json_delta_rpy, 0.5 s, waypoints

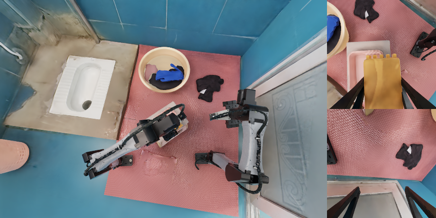R 246 -354 251, 20 -3 -98, 98 9 19, 93. L 187 -47 287, 25 -41 -88, -86 -50 -1, 65. Camera 87 -14 975, 27 1 -96, -3 -100 -2

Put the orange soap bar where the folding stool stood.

{"right": {"position": {"x": 0.0, "y": 0.1, "z": 0.0}, "grip": 0.99}, "left": {"position": {"x": -120.3, "y": -9.1, "z": -24.4}, "rotation": {"roll": -0.8, "pitch": 0.1, "yaw": -12.3}, "grip": 0.26}}
